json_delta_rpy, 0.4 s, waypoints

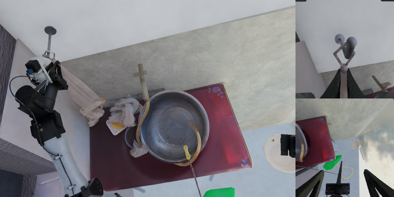R 277 -354 321, 49 -1 -87, 2 -100 3, 92. L 434 472 568, 100 7 2, 7 -100 0, 15. Camera 7 -25 1154, 44 22 -87, 11 -98 -19

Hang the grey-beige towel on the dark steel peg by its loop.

{"right": {"position": {"x": 0.1, "y": 0.0, "z": 0.2}, "rotation": {"roll": 0.0, "pitch": -0.1, "yaw": 0.0}}, "left": {"rotation": {"roll": -0.7, "pitch": -0.5, "yaw": 1.2}, "grip": 0.00}}
